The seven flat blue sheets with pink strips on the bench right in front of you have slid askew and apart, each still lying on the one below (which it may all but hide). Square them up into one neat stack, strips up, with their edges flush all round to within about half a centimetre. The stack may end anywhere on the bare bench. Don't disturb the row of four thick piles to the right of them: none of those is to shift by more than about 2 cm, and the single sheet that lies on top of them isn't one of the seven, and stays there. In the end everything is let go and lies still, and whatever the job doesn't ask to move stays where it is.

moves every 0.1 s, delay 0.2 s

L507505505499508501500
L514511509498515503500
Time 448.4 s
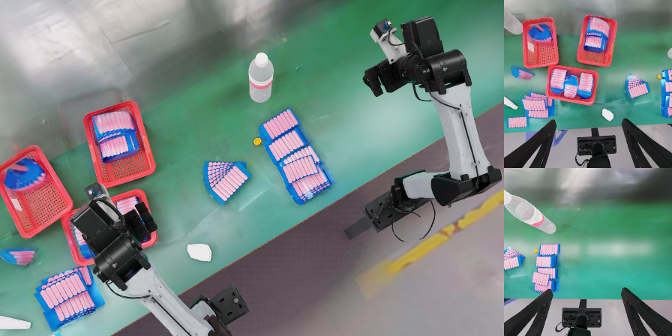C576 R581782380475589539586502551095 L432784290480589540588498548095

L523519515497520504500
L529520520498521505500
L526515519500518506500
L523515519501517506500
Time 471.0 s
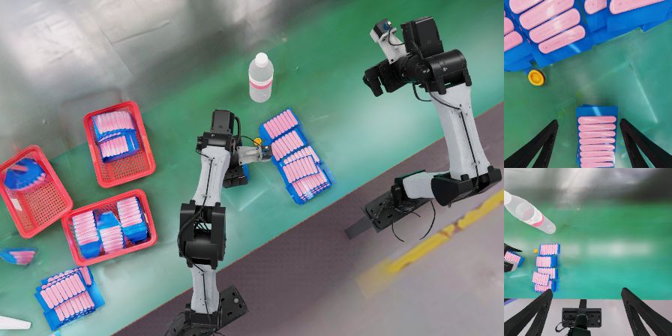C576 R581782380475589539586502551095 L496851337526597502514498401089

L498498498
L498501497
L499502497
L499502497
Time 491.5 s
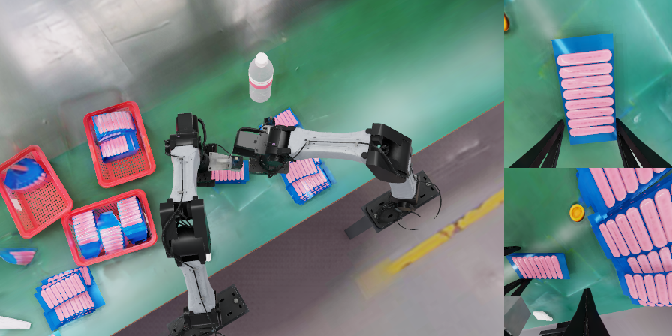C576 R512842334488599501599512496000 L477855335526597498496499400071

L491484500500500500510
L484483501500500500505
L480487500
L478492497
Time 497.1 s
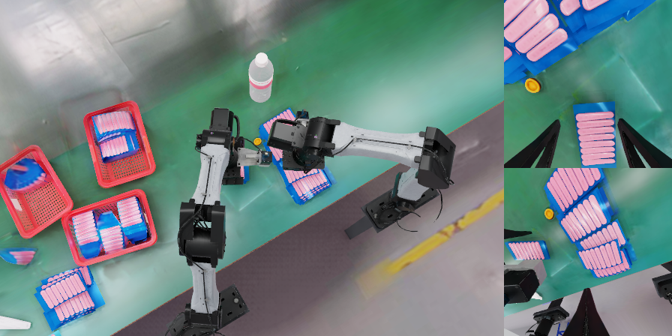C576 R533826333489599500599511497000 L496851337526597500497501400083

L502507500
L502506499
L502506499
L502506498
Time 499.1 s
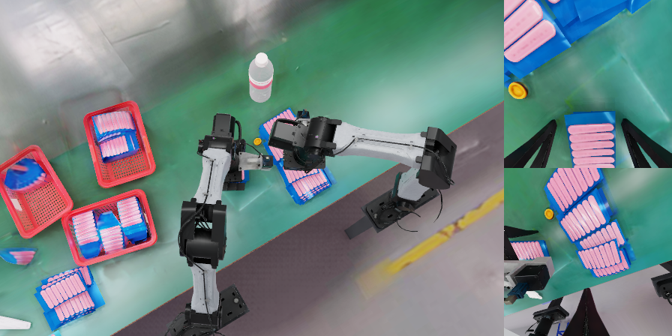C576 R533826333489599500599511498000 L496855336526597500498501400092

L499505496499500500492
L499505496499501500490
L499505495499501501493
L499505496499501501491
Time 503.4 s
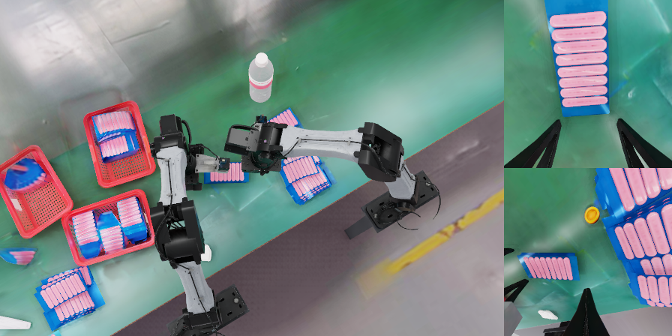C576 R507842335488599500599512497000 L468854333525597498496498400081

R498504499 L496494507
R498504499 L496493507
R499504499 L496493507
R499504499 L498494505
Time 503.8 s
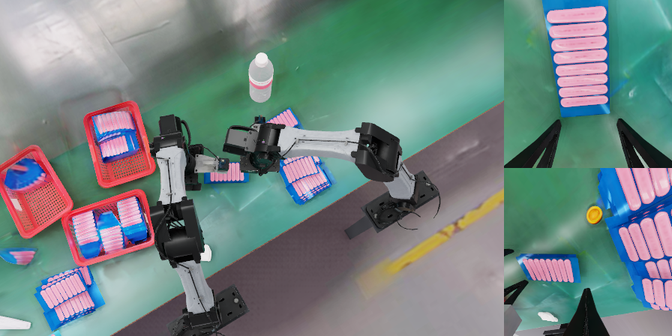C576 R506843335488599500599512497000 L467854333525597497496498400081

R500504499 L500497501
R500503499 L502499499
L503500498
L502499500
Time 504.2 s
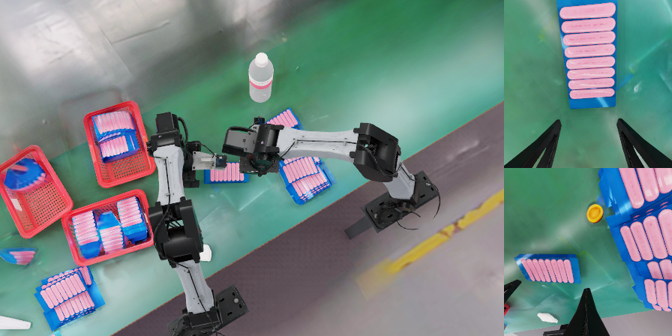C576 R506843335489599499599511497000 L466853335524597499497500400081

L502499500
hold
hold
hold
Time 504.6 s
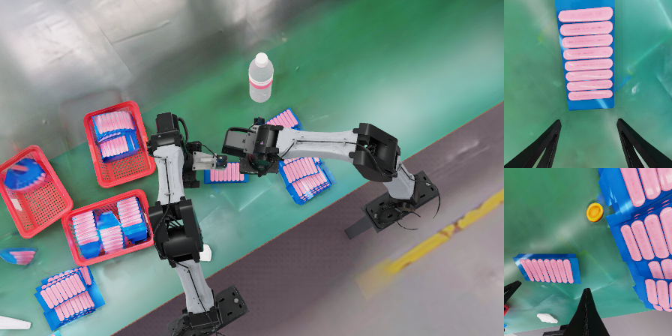C576 R506844334489599499599511497000 L466853335526597499497499400081

hold
R499507501500499500500 L500500499500499497460
R498514501500498500500 L501501497500498494460
R498521501500497500500 L501501497500498494468
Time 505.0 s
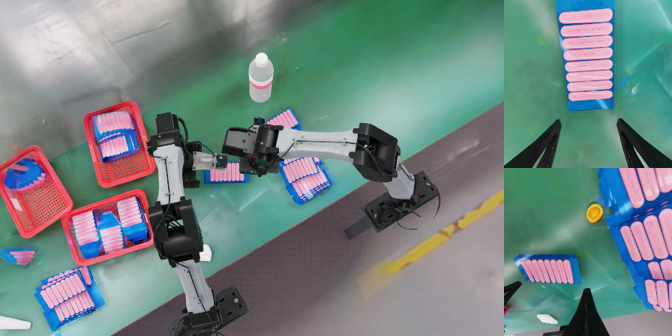C576 R506844335489599500599511497000 L466853335526597499497500400071

R499524500500496500500 L502502496500499496488
R502520500500496499500 L504503496499500498494
R502518500500496499500 L504505496
R502516500500496499500 L504506496
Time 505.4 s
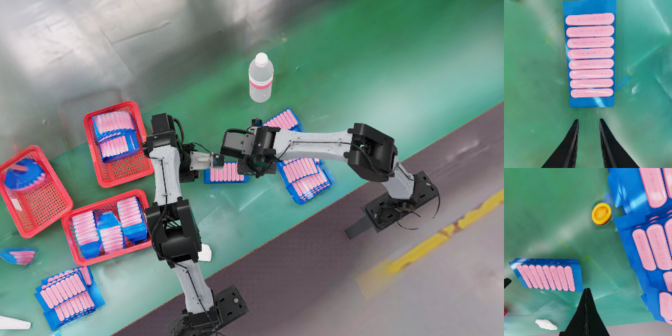C576 R504848335488599500599512498000 L466852335530595500500500400031

R503516500499497499500 L504507496
R505516499499497498500 L504507497
R505516499499497498500 L504509498
R506515499 L504511498
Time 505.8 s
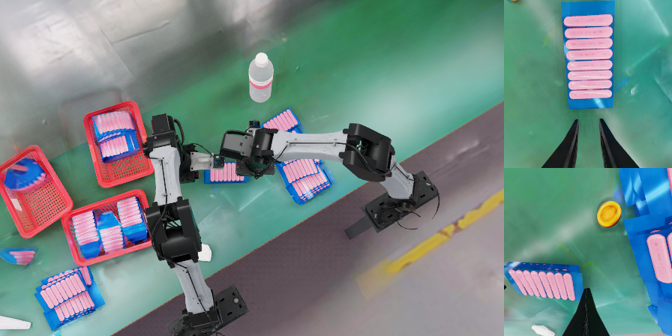C576 R503852335487599500599513500000 L466852335531595500500500400031

R506515499 L504514498
R507514499 L503513497
R507511499 L503511498
R507509499 L503508499
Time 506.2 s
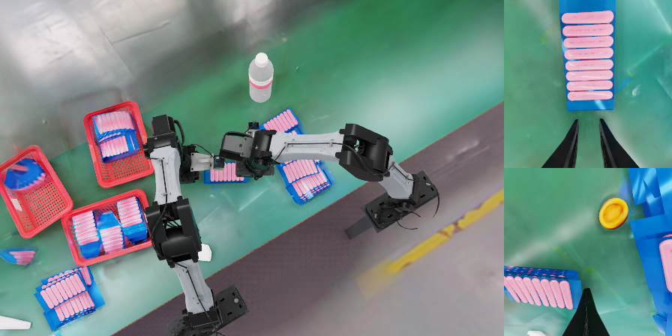C576 R503854335487599500599513501000 L466854334531595500500500400031

R507507499 L503506499
R507507499 L503506498
R507507499 L502506498
R508507499 L502505498
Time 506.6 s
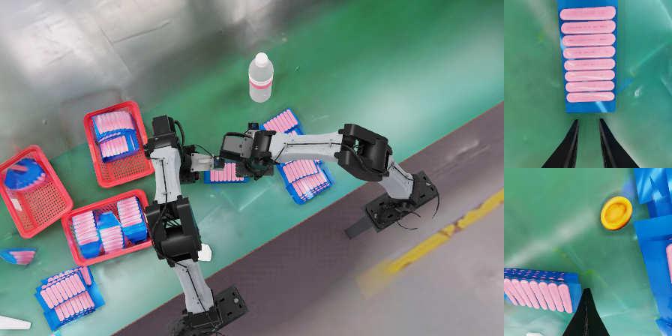C576 R503855335487599500599513501000 L466855334531595500500500400031

R507506499 L502505498
R504504498 L502505498
R504504498 L502505498
R504504498 L502504498
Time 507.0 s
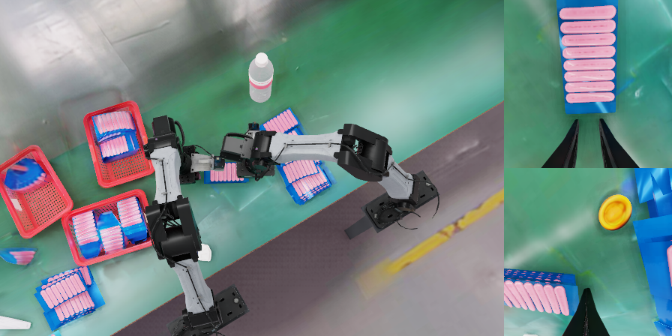C576 R503856335487599500599513502000 L466855334531595500500500400031

R504503498 L502505498
R504503498 L502504498
R504503497 L502504498
R504504497 L502505498
R504504497 L502504498
R504503498 L502504498
R504503498 L502504498
R499503499 L502505498
R494503500 L502504498
R491503499499501500500 L502504498
R489503499499501503500 L502505498
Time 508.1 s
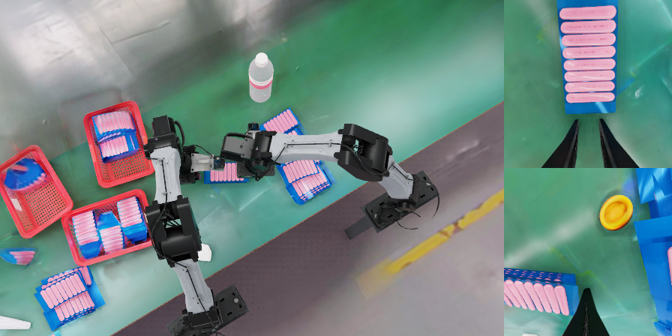C576 R503856335487599500599513503000 L466855334531595500500500400030

R488503499499501505500 L502505498
R486503500499501507500 L502504498
R484503500499501509500 L502504498
R482503500499501510500 L502505498
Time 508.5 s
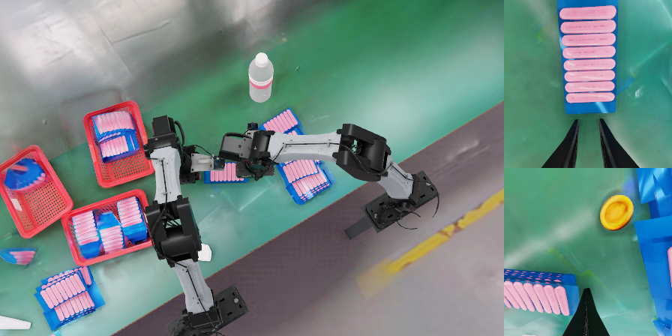C576 R503856335489599500599511503000 L466855334531595500500500400030

R479503500499501511500 L502504498
R478503500499501511500 L502504498
R479503500499501511500 L502505498
R480503500499501511500 L502504498
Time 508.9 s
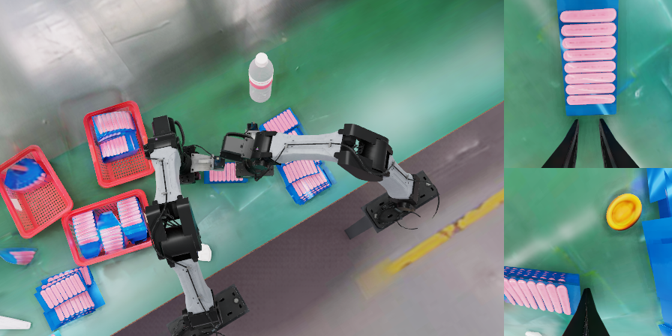C576 R502856335484599500599516503000 L466855334531595500500500400030

R483503500499501509500 L502504498
R484503500499501507500 L502504498
R486503500499501506500 L502504498
R489503500499501505500 L502505498
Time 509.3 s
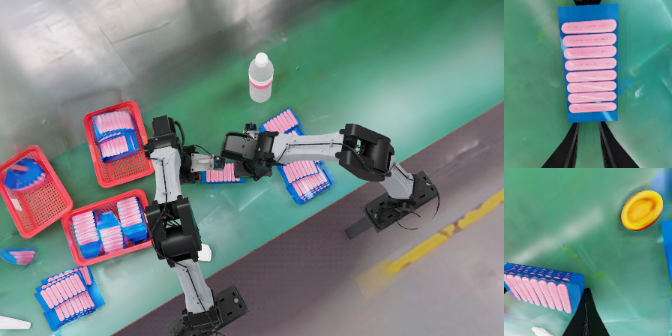C576 R499856335478598499598522503000 L466855334531595500500500400030

R489503500500501504500 L502505498
R489504500500501504500 L502504498
R489503500500501504500 L502504498
R489503501499501504500 L502505498
R489503501499501504500 L502505498
R489504501499501504500 L502504498
R489503500500501504500 L502504498
R489503500500501504500 L502505498
R489503500500501504500 L502505498
R490503501499501504500 L502505498
R497501501499501503500 L500504498
R505499501 L499504498
R510497500 L499504498
R516495500 L499504498
R520490499 L499504498
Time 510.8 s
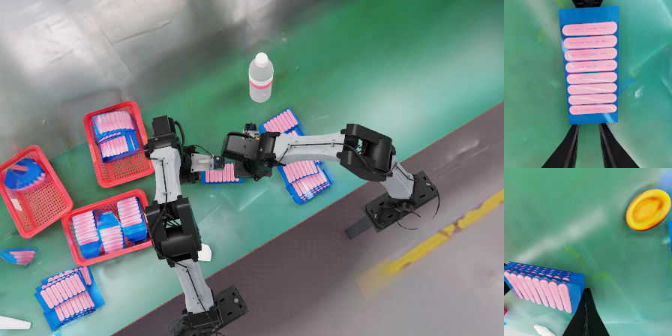C576 R499856335475597499597525503000 L466855334531595500500500400030

R524485500 L499504498
R519473501 L497501500
R513461501 L494497502
R503453500506502499500 L487493502
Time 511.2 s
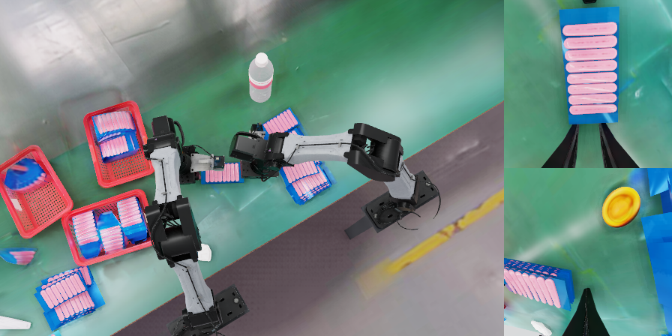C576 R504856334475597498597525503000 L466855334531595500500500400030

R495449499512502499500 L482488502
R490446500517503498500 L478475499500501499500
R492448497519504497500 L476463495501501498500
R497453499518505496540 L482450491501501496500
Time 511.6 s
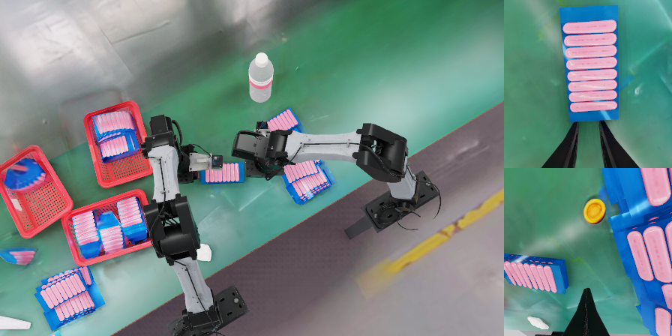C576 R507849334481598502598519504000 L465855335533595499500499400030

R501460503517506495540 L490443487501502494500
R503466505516507495540 L496438485501502493500
R503476506512506496540 L500447488502502495500
R503479505512505496540 L501446488503502495540
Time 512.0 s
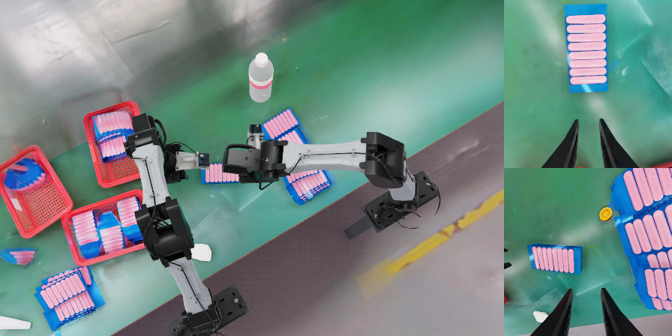C576 R504837331484597517599515507043 L458847333536593498501497400030

R502479504511505496529 L502448489503502495540
R498476503511505498513 L500448490504501496540
R498476502510504499505 L500450491504500496525
R500479503510504499500 L500454490504500497516
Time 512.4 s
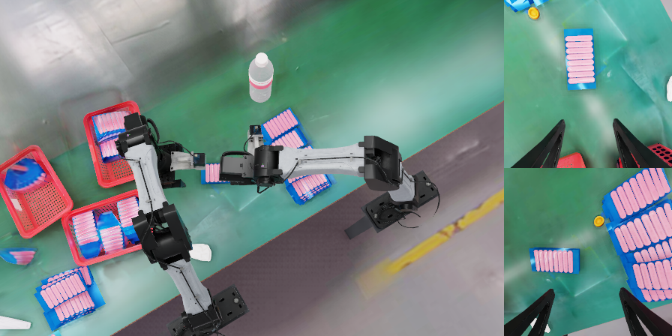C576 R505834331490596526599509506092 L458839330541591496499496400074

R501482504508504499500 L501461493504501498500
R499477503511504498500 L501460493504501498500
R498470501515504497500 L500458493504501498500
R497472501514504498500 L500461494504500498500
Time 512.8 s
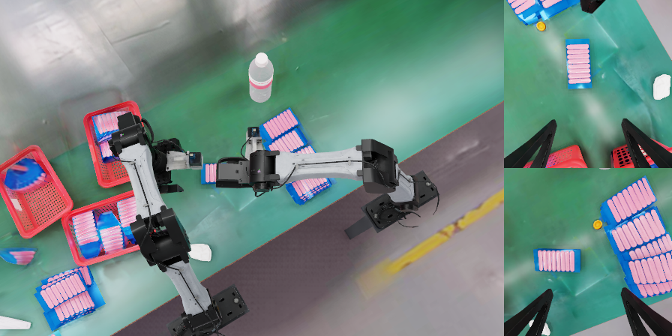C576 R504831330493595532600506505094 L458833329544590496499496400094

R502479502510503499500 L500468494504500499500
R506485506507504499500 L501474494503500499500
R505488507505503500500 L501475495504500500500
R502488507505503501500 L501475496504500500500
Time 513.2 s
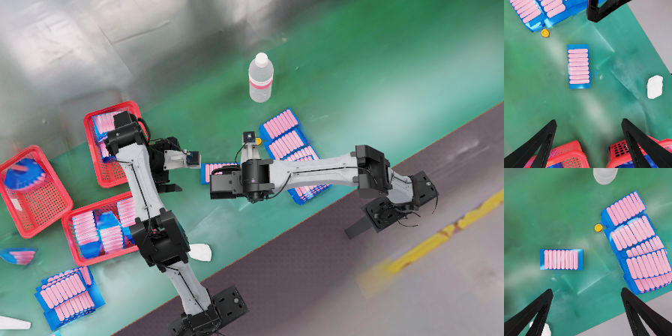C576 R503827328495592539600503506094 L457829328546589496499496400094

R500488506504503502500 L500476496504500501500
R499489505503502502500 L500478497504500501500
R499492503502501502500 L500484498503500501500
R500496502 L500493499
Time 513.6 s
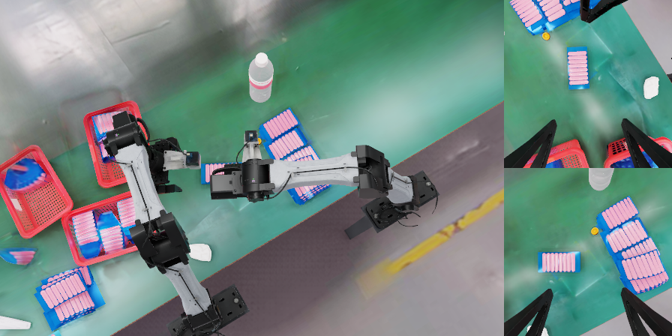C576 R504825329497591542600502504094 L458826328546589497499497400094

R500498500
L500503499
L500503499
L500503499
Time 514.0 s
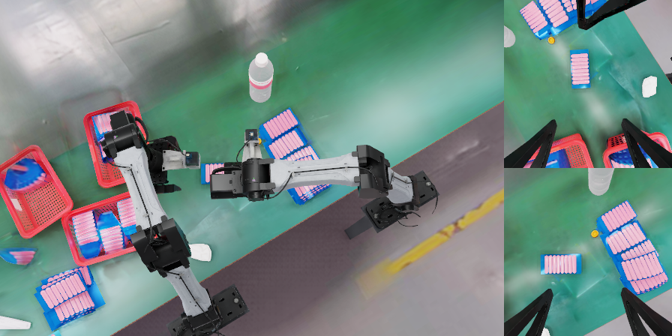C576 R504824330496590544600502503094 L458822327545589500499501400094

L500503499
L500503499
L500503499
L500503499
L500503499
L500503499
L500503499
L500503499
L500503499
L500502499
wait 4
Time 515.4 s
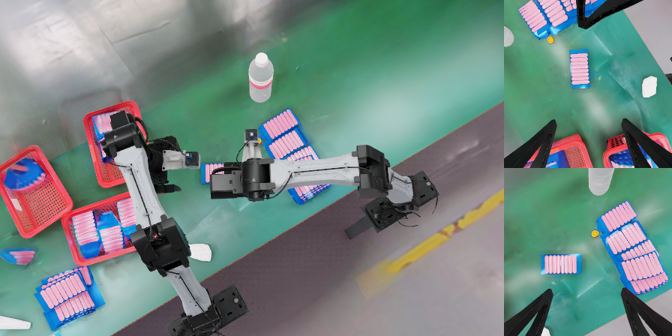C576 R504824330496590544600503503094 L458822327546589500499500400094

hold
hold
hold
hold
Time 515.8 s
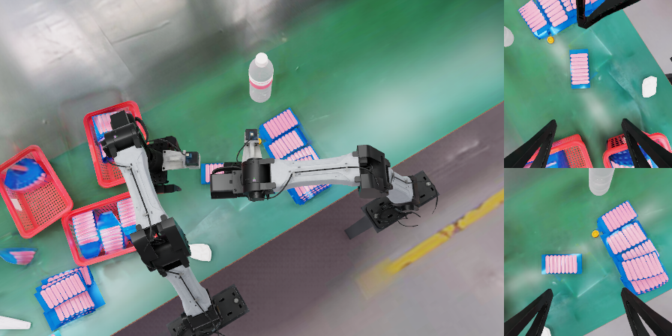C576 R503824330496590544600503503094 L458822327546589500499500400094

done
